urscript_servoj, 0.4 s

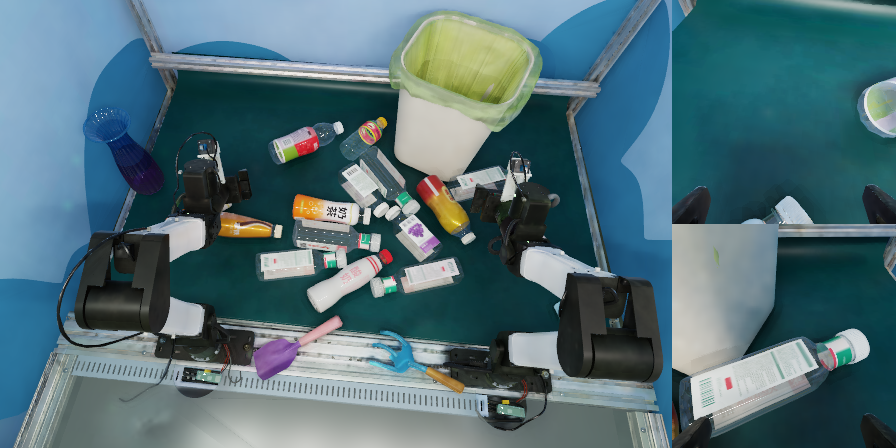R joints 2 78 26 25 3 0, 377 -311 97, 88 -4 -47, -4 -100 2, 90. L joints 2 80 26 23 -3 -7, 374 326 83, 85 8 -52, 13 -99 7, 90. Camera -148 26 890, 46 3 -89, 8 -100 1
servoj([0.0315, 1.3636, 0.4466, 0.4385, 0.0456, 0.0078]) # right
rq_move(0) # right
servoj([0.0284, 1.3957, 0.4554, 0.3934, -0.0471, -0.1184]) # left
rq_move(0) # left

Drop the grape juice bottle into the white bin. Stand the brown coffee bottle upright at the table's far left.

servoj([0.1773, 1.2431, 0.6678, -0.1787, 0.0498, -0.1127]) # right
servoj([0.0777, 1.2891, 0.6222, -0.0264, 0.1076, 0.2365]) # left
